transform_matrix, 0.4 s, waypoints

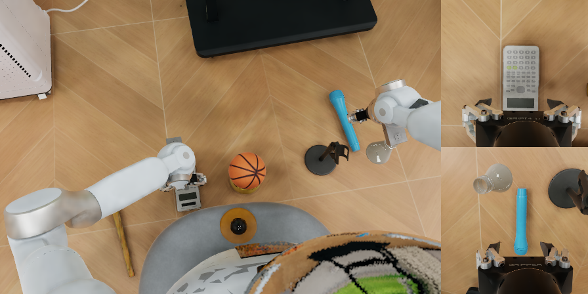R 490 -437 198, 35 -15 -93, -12 97 -20, 75. L 358 141 59, 0 1 -100, 4 -100 -1, 101. Camera 75 57 1244, 33 -4 -94, -12 -99 0
right matrix: -0.930 -0.120 0.348 0.490 -0.182 0.972 -0.151 -0.437 -0.320 -0.203 -0.925 0.198; gripper: 0.075
left matrix: 0.999 0.040 0.000 0.358 0.040 -0.999 0.011 0.141 0.001 -0.011 -1.000 0.059; gripper: 0.101

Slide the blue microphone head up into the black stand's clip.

right matrix: -0.933 -0.123 0.339 0.492 -0.185 0.970 -0.160 -0.442 -0.309 -0.212 -0.927 0.104; gripper: 0.054
left matrix: 0.999 0.037 0.006 0.360 0.037 -0.999 -0.001 0.135 0.006 0.001 -1.000 0.173
